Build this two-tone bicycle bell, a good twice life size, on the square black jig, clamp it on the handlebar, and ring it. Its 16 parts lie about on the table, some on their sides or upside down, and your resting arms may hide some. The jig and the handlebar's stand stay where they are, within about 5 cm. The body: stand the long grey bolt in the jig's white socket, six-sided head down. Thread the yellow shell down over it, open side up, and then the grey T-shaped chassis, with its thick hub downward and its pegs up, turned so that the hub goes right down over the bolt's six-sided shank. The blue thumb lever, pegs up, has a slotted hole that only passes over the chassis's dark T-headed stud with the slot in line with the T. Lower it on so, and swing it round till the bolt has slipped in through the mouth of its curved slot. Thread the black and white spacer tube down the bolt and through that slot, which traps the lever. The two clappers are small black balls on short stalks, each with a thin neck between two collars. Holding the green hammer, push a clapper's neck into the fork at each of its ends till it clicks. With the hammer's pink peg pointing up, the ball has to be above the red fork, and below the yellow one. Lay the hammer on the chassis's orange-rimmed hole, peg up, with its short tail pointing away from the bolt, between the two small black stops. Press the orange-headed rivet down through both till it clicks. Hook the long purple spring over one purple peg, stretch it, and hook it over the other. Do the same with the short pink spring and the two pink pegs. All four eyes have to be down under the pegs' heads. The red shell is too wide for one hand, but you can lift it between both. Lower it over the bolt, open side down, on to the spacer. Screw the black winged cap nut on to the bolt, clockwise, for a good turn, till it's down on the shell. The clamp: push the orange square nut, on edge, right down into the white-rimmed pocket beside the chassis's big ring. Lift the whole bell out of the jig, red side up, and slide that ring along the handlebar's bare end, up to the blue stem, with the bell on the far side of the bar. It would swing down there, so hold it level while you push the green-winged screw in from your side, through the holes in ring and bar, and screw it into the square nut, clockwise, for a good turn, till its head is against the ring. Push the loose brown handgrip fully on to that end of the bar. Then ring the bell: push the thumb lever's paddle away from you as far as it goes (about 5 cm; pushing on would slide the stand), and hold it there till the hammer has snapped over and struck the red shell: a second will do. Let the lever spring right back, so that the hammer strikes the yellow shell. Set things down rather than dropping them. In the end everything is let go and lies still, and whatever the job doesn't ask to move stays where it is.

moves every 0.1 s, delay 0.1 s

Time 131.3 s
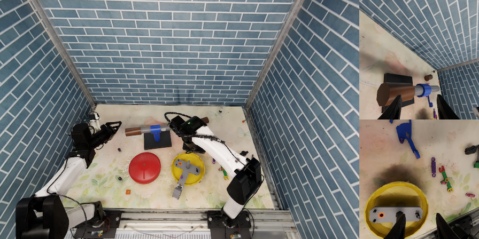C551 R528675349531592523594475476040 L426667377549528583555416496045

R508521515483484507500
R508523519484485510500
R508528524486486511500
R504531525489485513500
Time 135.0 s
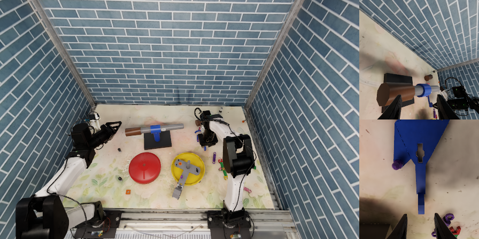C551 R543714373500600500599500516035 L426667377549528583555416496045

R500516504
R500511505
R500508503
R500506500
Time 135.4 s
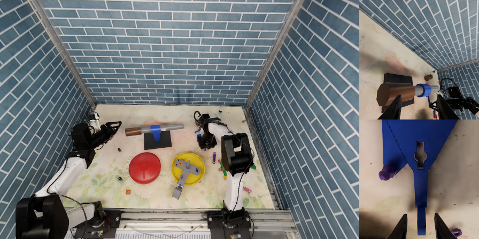C551 R543720373500600500599500516035 L426667377549528583555416496045

R501504499500500499465
R501502499499500499465
R501502499499500499487
R502502498499500499493
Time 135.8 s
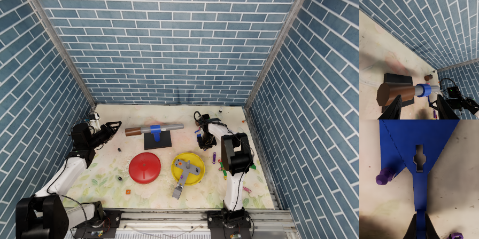C551 R543720374500600501599500516009 L426667377549528583555416496045

R502502498499500499493
R502502498499500499493
R501492498
R501482498
R501473498
R501465500
R500469502
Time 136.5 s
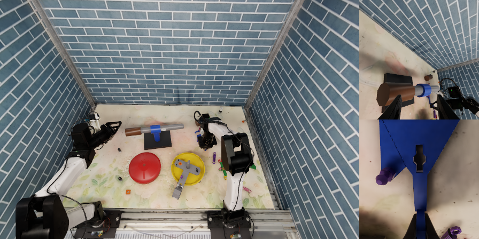C551 R543718373500600498599500516009 L426667377549528583555416496045

R500476501
R500481500
R500482502503500501493
R500483504504500501493
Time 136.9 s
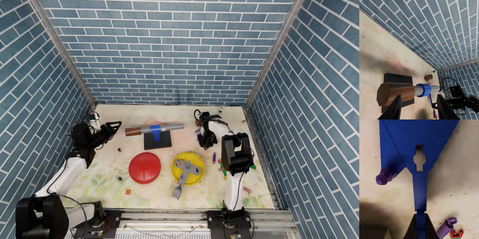C551 R543716372501600496599500516009 L426667377549528583555416496045

R500483505505500501493
R499483505505500501493
R499485505504500501493
R499490504
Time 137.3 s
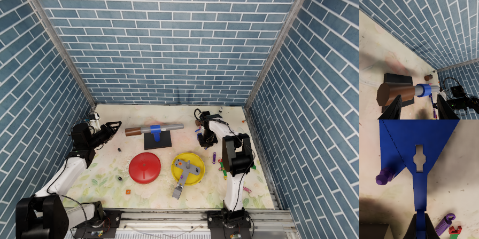C551 R543713372500600498599500516009 L426667377549528583555416496045

R500498501
R500503499
R501503498
R501503498
R500503499
R500503499
R500503499
R501503499
R500503499
R500503499
R500503499
R500503499
R500503499
R500503499
R500503499
R501503499
R497490481500499500493
R494477463
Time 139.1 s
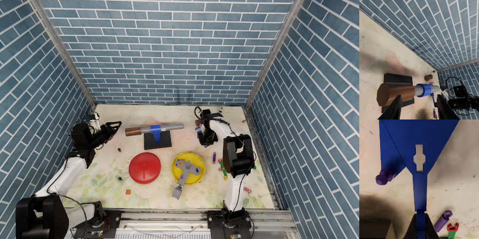C551 R543711373500600500599500516009 L426667377549528583555416496045

R492468456502498500493
R488459460505498501493
R488463464505499501493
R491473461
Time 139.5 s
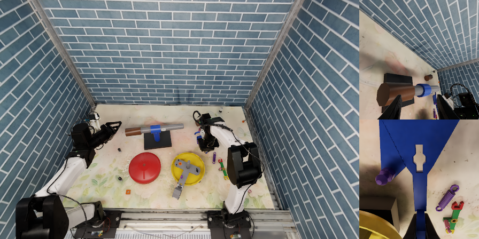C551 R541704360500600500598500519009 L426667377549528583555416496045

R492479457501500500493
R492480457
R492480457
R492481457502501501493
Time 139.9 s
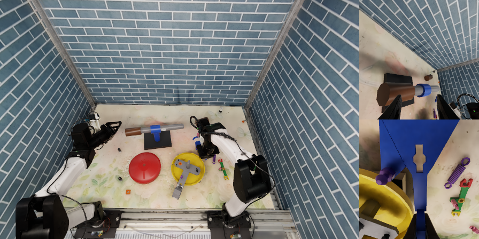C551 R538699347500600500598500522009 L426667377549528583555416496045

R492484457502501500493
R493487456501501500493
R493490456501501500493
R494493458
